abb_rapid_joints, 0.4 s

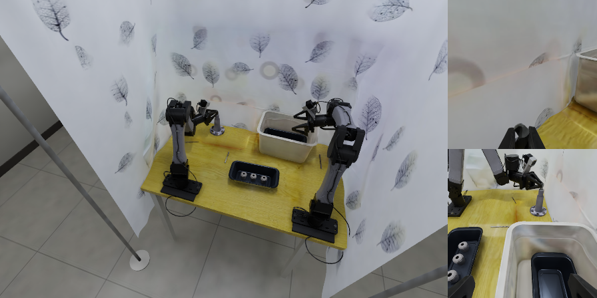R joints 3 108 100 -74 -69 -83, 366 -151 264, 0 94 -34, 100 1 2, 92. L joints 14 113 42 75 54 -2, 450 303 154, 76 -65 1, -65 -76 0, 15. Camera -570 -74 998, 65 21 -73, 31 -95 0
T_ROB_R: MoveAbsJ [2.7,108.2,100.0,-74.0,-69.4,-83.4], vmax, fine, tool0;
T_ROB_R: g_MoveTo 92.0;
T_ROB_L: MoveAbsJ [13.8,113.3,41.6,74.6,53.5,-2.1], vmax, fine, tool0;
T_ROB_L: g_MoveTo 14.9;

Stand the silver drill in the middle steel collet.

T_ROB_L: g_MoveTo 34.5;
